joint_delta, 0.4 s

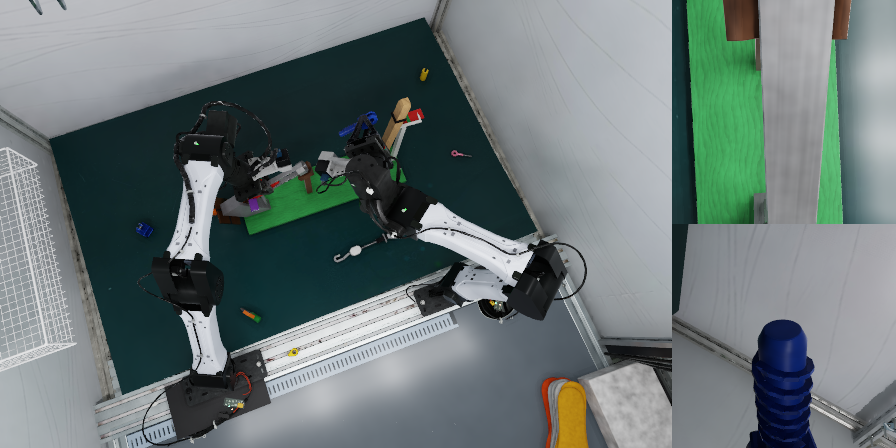R joints 37 75 59 -4 52 -99, 374 -187 299, 94 -29 -21, 31 36 88, 27. L joints -24 130 126 -83 26 67, 380 54 137, -13 -42 -90, -99 6 12, 28. Camera 9 12 1093, 23 -8 -97, -34 -94 0

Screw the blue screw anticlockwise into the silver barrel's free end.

R560533424639567494473 L500500500500500500472
